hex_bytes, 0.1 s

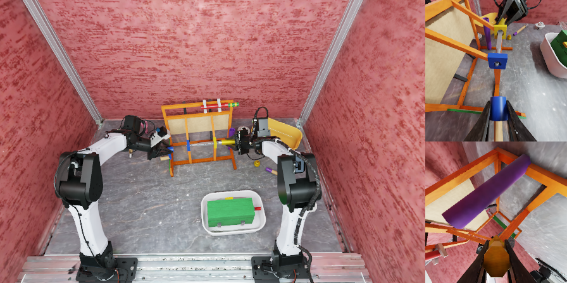R 73 752 612, -73 52 43, 8 70 -71, 24. L -189 754 569, 82 54 19, 22 0 -98, 24. Camera 883, 0 77 63, 100 0 0

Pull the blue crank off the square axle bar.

7E080380C7F17E17F0E0F7FF80F7D97F4816819E13
